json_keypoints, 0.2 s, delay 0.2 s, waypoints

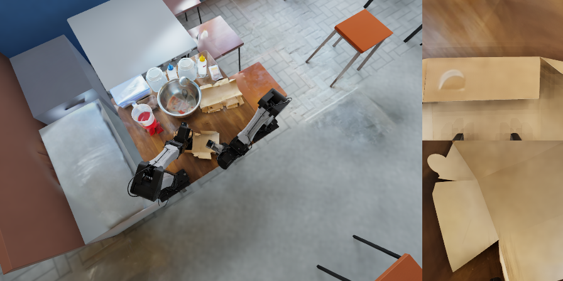R 2 16 36, 40 36 -84, 53 -84 -10, 0. L 165 119 19, 32 -27 -91, -62 -79 1, 36. Camera -205 188 1128, 25 -17 -95, -55 -84 0
{"right": {"points": [-46.2, -27.1, 137.1, -3.2, 24.1, 37.0, 7.4, 7.2, 34.9]}, "left": {"points": [126.4, 151.0, 127.9, 148.0, 97.4, 19.1, 182.4, 141.0, 18.6]}}

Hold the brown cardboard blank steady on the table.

{"right": {"points": [-52.6, -20.6, 141.9, -9.8, 30.0, 41.3, 0.7, 13.1, 39.3]}, "left": {"points": [124.4, 153.8, 124.4, 144.2, 102.5, 14.2, 178.0, 146.6, 13.8]}}
